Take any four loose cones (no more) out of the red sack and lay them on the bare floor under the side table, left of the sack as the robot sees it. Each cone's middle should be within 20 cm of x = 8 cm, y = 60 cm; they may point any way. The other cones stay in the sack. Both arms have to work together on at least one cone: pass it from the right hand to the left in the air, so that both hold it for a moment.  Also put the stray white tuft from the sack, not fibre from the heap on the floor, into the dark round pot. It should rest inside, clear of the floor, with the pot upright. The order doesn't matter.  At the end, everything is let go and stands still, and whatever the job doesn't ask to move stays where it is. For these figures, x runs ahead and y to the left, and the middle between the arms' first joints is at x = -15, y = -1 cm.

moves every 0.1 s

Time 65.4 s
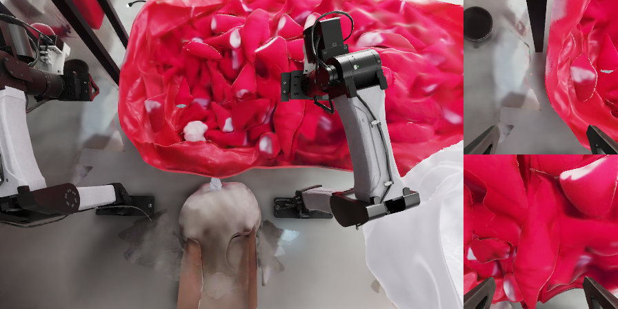C571 R545638343501587548600499500092 L393640346501588547600499499092

R506493498503489494495 L505510505500495501500
R512486496505479488495 L510520509501490501500
R520473493511466483500 L525534513501488501500
R527460489517459481500 L535537515504487501500
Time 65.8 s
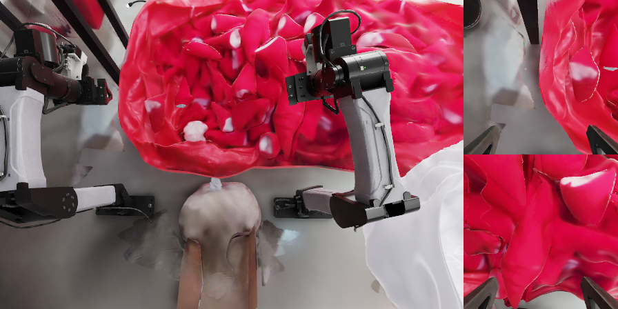C571 R548637343502587549599490513088 L398649347500591541600499502092

R532452488522453480500 L544539517505489501500
R531448490525449479500 L546540519506489500500
R539456497523449476500 L547541519505490499500
R544464502520450473500 L547543519504491499500
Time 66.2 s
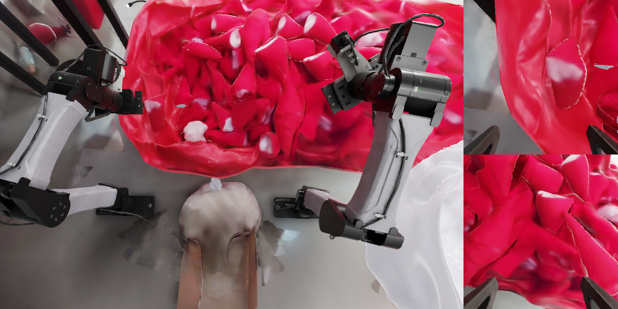C571 R568624339498576565583465544088 L417668348499593537600500504092

R553479505513455473500 L541541516501494500500
R558491506506459474500 L534537512499498500500
R551500504500471482500 L518519510
R542505502497482489500 L507507508503497500500
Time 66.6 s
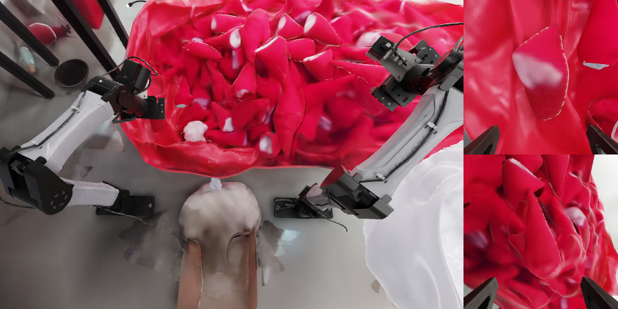C571 R594623342499575567559447561088 L428679350499594534600500504092

R516501498499488495500 L501499507503497500500
R498494495501491498500 L499499505503497501500
R488494495501493501500 L499500503502498502500
R488495496501495503500 L499500503502498502500
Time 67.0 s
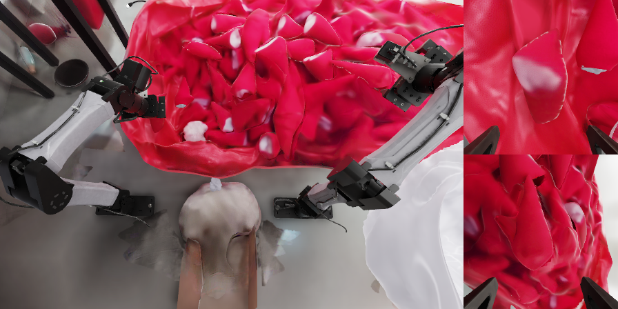C571 R598623342499575566552444565088 L428679351499594535600499506092

R490497496501496503500 L499500502
R490497497501497504500 L499501502
R492497497501498503500
R495498498
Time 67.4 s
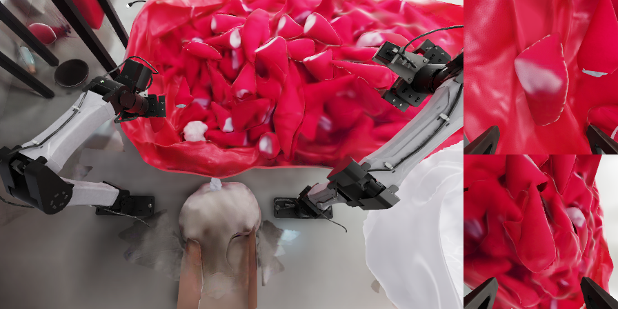C571 R596622341495575566551445566088 L428679351497593536600500507092

R498499498
hold
hold
hold
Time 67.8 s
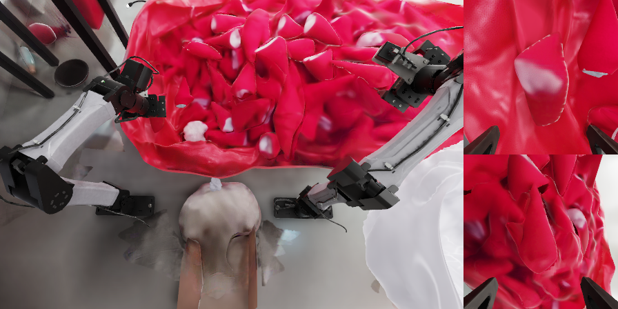C571 R595622341494575566552446566088 L428679352497593536600501507092

hold
R503508503495507502500 L502510505501498499500
R505516506491514504500 L504520511502495498500
R504524512488513506500 L503527513501496499500
R504531517487509507500 L503526514502497499500
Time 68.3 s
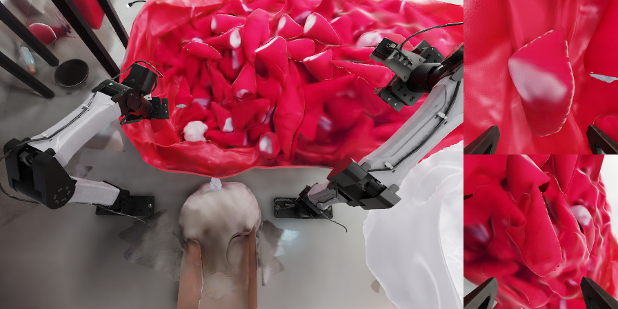C571 R594624342495578562558451565088 L428686353496594535600501510092

R508532518488506506500 L502518513502499499500
R509530516490504505500 L500512511503499499500
R508524513492503503500 L500509510
R507520511493503502500 L499509508
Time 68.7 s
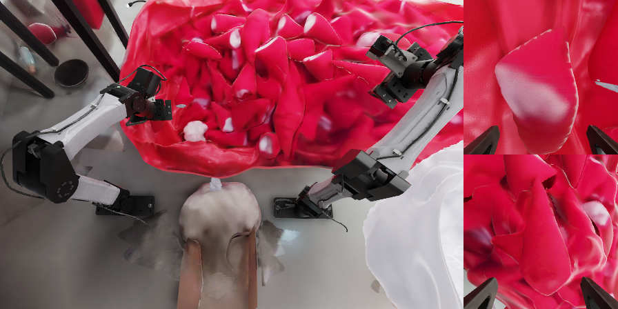C571 R595631346491582556562461568088 L429691355496593535600500510092

R506519511494502501500 L499509508
R506519511494502501500 L498508508
R506518510494502500500 L498507507
R506517510494502500500 L497506506
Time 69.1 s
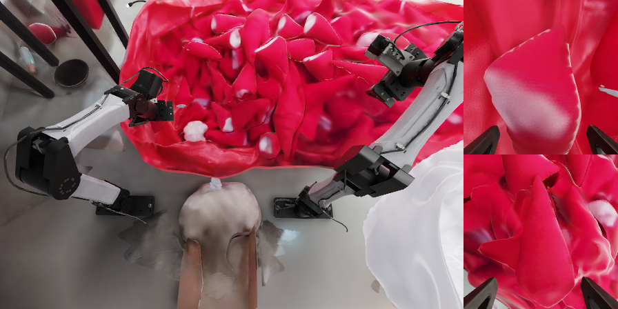C571 R595633347489584554563464569088 L430694356496593536600500510092

R506517510494502500500 L496506505500499500500
R506516509495502500500 L495506505
R506513507496502500500 L495504504
R505510506497502499500 L496502503
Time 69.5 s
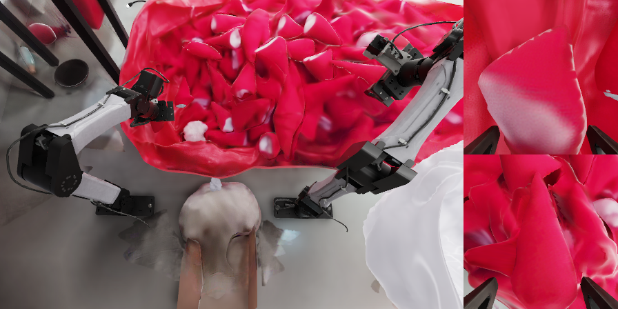C571 R596636349487585551564468570088 L429696357496593536599500510092

R505509506497501499500 L496500502
R505509505497501498500 L496500502
R505509505497501498500 L496500502
R504507505498501498500 L496500502
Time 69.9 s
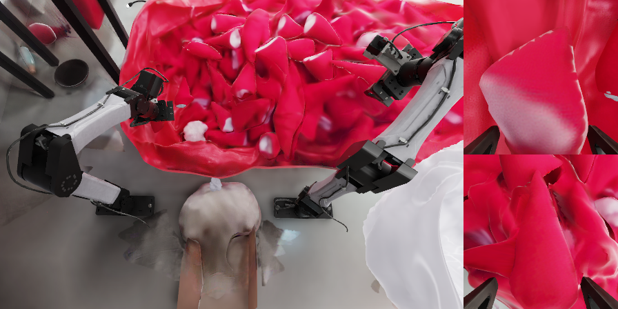C571 R596636349487586550564468570088 L429696357496593536599500511092

R504507505 L497500501
R504506504
R503505502
R502503501
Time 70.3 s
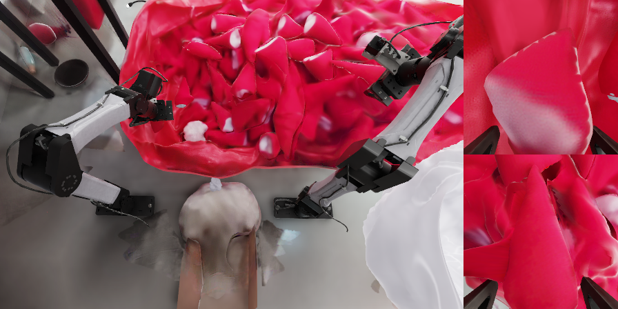C571 R597638350489586549564469570088 L428696357496593536599500511092

hold
hold
hold
hold
R499500500500500500494 L501500500499500500494
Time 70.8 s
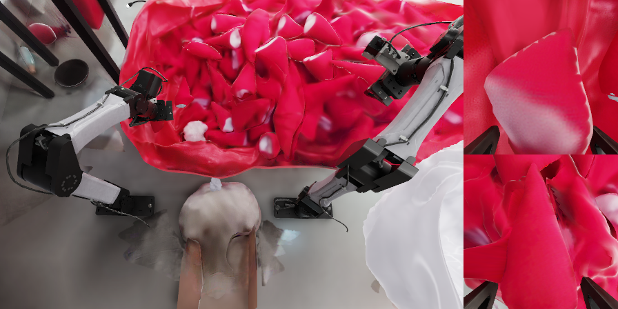C571 R597638350489586549564468570086 L428696357496593536599501511091

R499499500500500500494 L501500500499500500494
R499499500500500500489 L501500500500500500489
R500499500500500500489 L501498500500500499489
R500499500500500500489 L501498500500500499489
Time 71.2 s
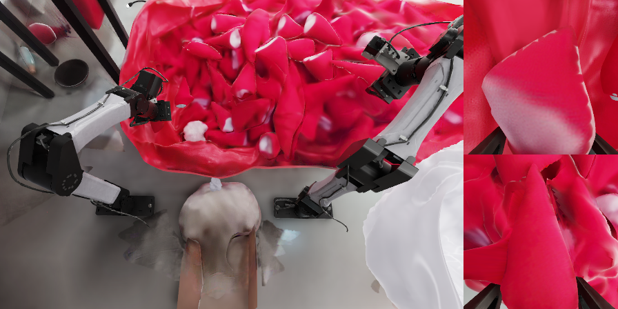C571 R597638350489586549564468570071 L428697357495593535599501511076

R500499500500500500489 L501498500500500499489
R500499500500500500489 L501498500500500499489
R500499500500500500489 L501498500500500499489
R500499500500500500489 L501498500500500499489
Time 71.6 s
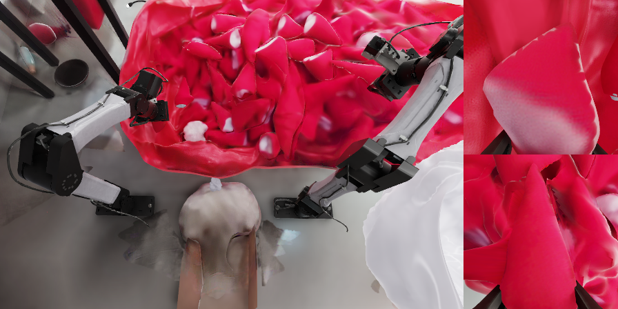C571 R597638350489586549564469570056 L428697357495593535599501511060

R500499500500500500489 L501498500500500499489
R500499499500500500489 L501498500500501499489
R500499499500500500494 L501498500500501500494
R500499499500500500494 L501498500500501500494
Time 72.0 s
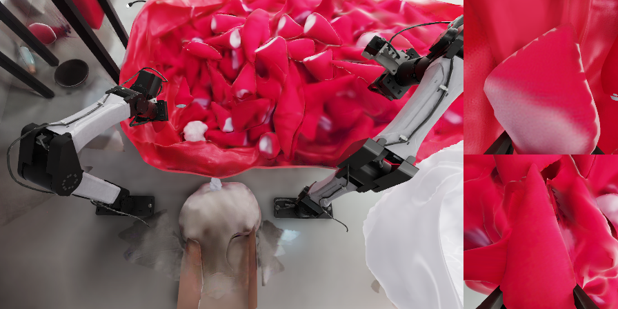C571 R597638350489586549564469570054 L428697357496594535599501511058

R500499500500500500494 L501498500501500500494
R500499500500500500504 L501498500501500500504
L501498500
L501498500
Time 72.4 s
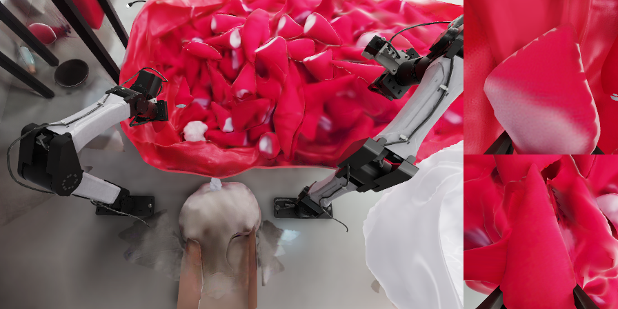C571 R597638350489587549564469570054 L428697357496593535599501511058

L501498500
L500498500
L500498501
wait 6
R495487500508496502507 L496487493500499502507
R491475501515493503500 L493476487499498503500
R482457495522493505500 L491451479501498504500
R475442489527495505500 L491434474503498506500
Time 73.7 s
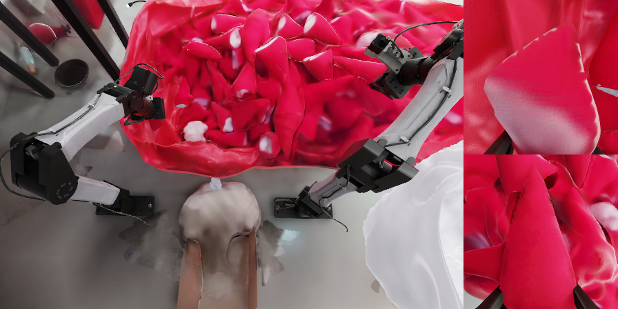C571 R596634350484582555564466569054 L428686355496592539599499511058

R453446487521500507500 L478431466504496506500
R433459487511503510500 L463437461502492505500
R419474493504504514500 L441460457499489505500
R415489498499505517500 L429477459496487504500
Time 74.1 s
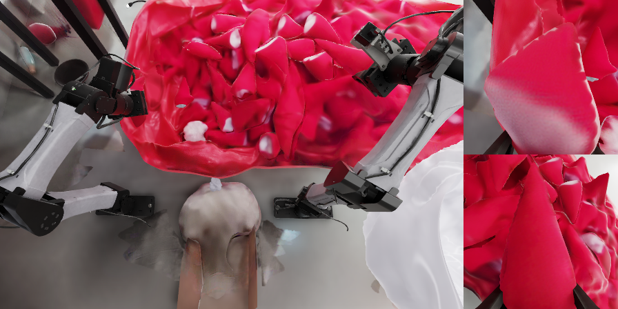C571 R574621347477573565565462566054 L418663347494587549598496518058

R421497502495507518500 L422493462495487504500
R425498505495508517500 L426503464494491502500
R425499506494508518500 L429514466493495500500
R423500507494508519500 L430520470494497499500
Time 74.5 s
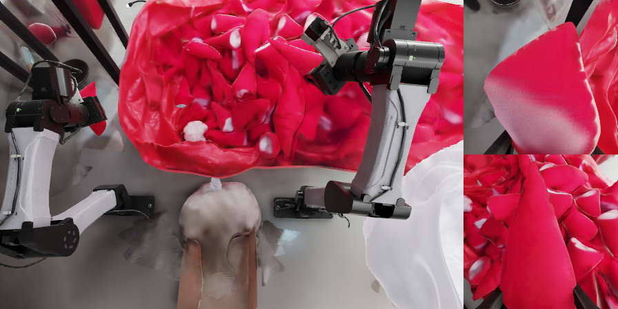C571 R544622346463574556567480571054 L389659336481586548591498540058

R421501507493507520500 L429524473494498499500
R420502508492506520500 L429526477496498499500
R419504510490505521500 L427528481497498499500
R416508513488503521500 L423531485497497499500
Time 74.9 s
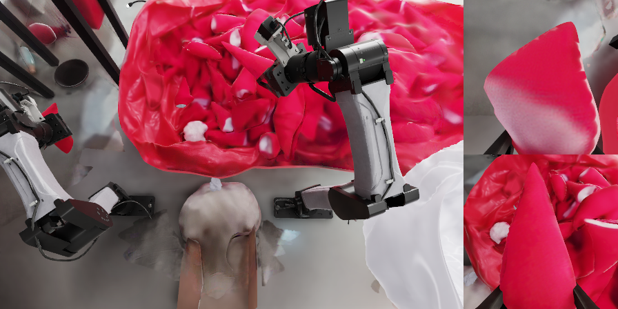C571 R515623344447572545566501575054 L363665323473589538582501557058

R415514516485503521500 L420533486497496498500
R413515516485502521500 L418534485498495498500
R413515514485501522500 L415530485499494499500
R411514512486500523500 L412525486500493501500
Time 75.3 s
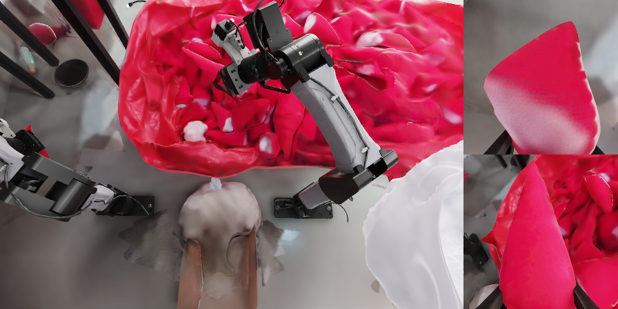C571 R492630346437571533564523573054 L341675314474593527574500568058

R411517510486499523500 L411530489502493504500
R411519509487499523500 L414540489502493504500
R415524508487498521500 L435559495503496503500
R418527507488498519500 L451571500503499503500
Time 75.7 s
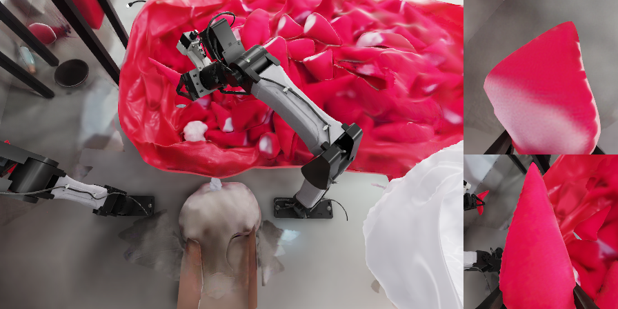C571 R462642347425564518557547567054 L314689308471593522565502576058

R433526506491497514500 L472565504503502502500
R448525504494497510500 L486559504502502499500
R469511503498498508500 L494545504502502498500
R483499503501499508500 L498537503502502498500
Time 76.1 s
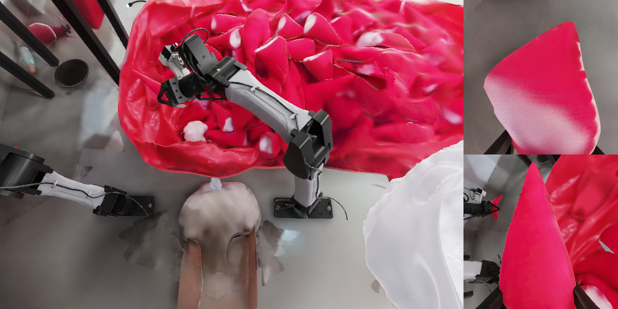C571 R448652347422562512554556563054 L310703308471593522564503576058

R490491503503499507500 L501529502502502497500
R493493502503499506500 L502524502502502497500
R494495501503498505500 L503520502502502497500
R495495500503498505500 L504519501502502496500
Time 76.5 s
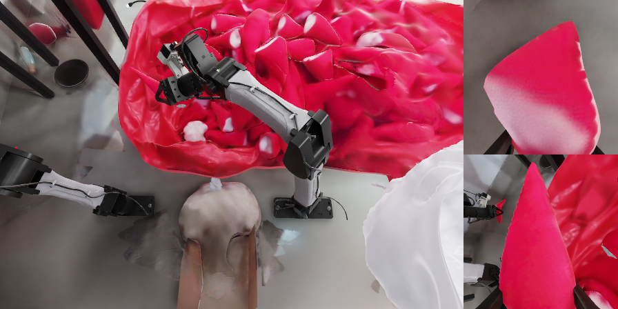C571 R447651348421559512552557563054 L309705308469593522565503576058

R496496500502498504500 L505520501502502496500
R497495500502499503500 L506520501502502495500
R498494500 L506517501501502496500
R500496500 L504510501501501497500
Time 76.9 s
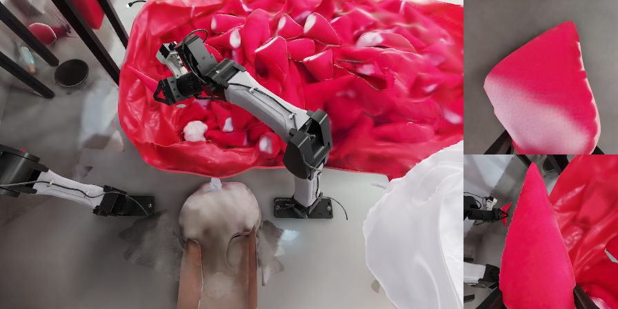C571 R446651348419557512550558565054 L310710308473594523565500576058

R501497499 L501503501
R501497498
R501496498
R501496499
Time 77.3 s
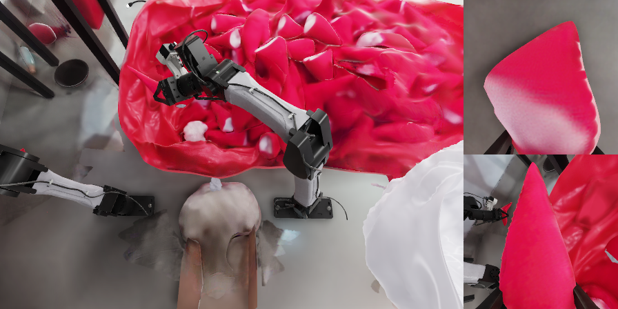C571 R446651348419557512550558565054 L310710308473593524566499575058

R501496499
R502497499
R502497499
R501497499
R501498499
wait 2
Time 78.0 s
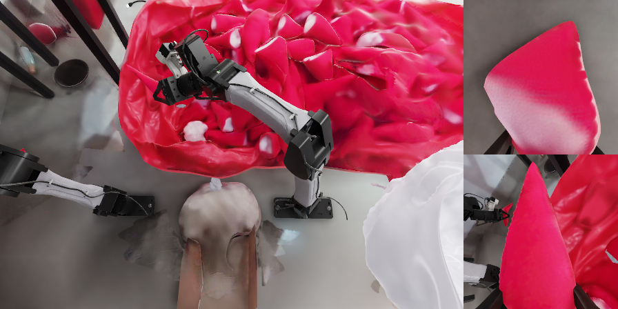C571 R446650348418556512550557565054 L310710308473593524566499575058

hold
hold
L500500500500500500516
L500500500500500500516
L502500500500500499510
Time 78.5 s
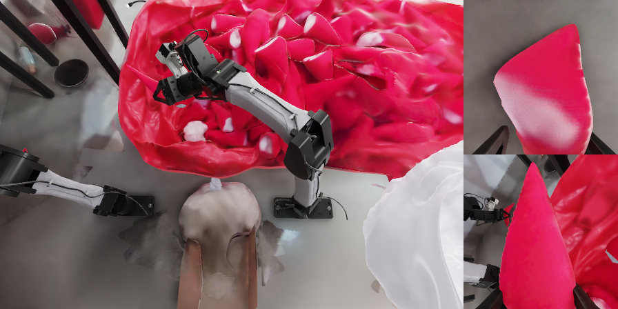C571 R446650348418556512550557565054 L310710308473593524566499575073

L504501499
L509490497499500497500
L514479495499501495500
L521454493499500493500
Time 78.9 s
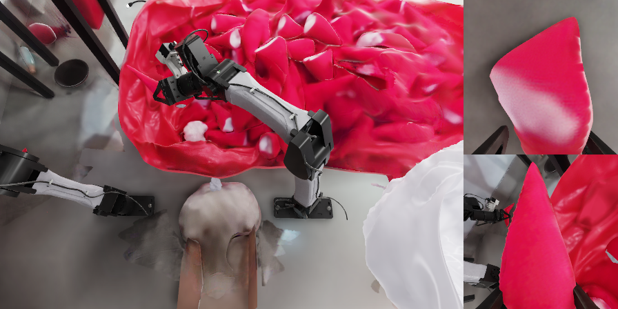C571 R446650348418556512550557565054 L312710307477595523565498576073

L524428493501499494500
L537413504505499494500
L555415512508498491500
L577434521508498484500
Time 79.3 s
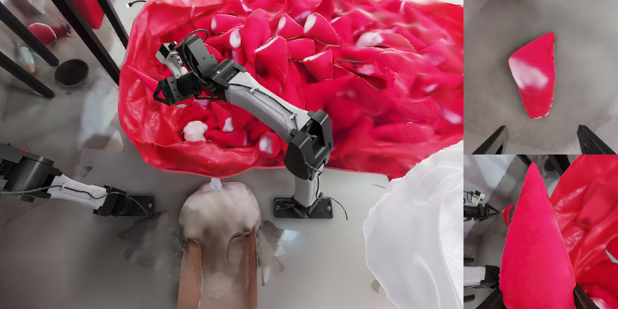C571 R446650348418556512550557565054 L319687308478594527564493576073

L589449526509498479500
L594455530509498478500
L593453528509496479500
L591452527509495479500
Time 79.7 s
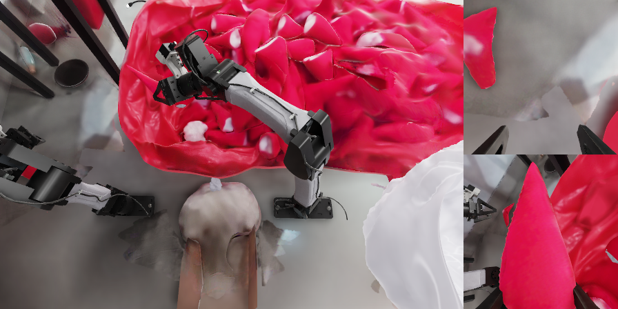C571 R446650348418556512550557565054 L343675318495594534563476574073

L590451526509494479500
L588451525509494478500
L589452524508494478500
L589452525508496477500
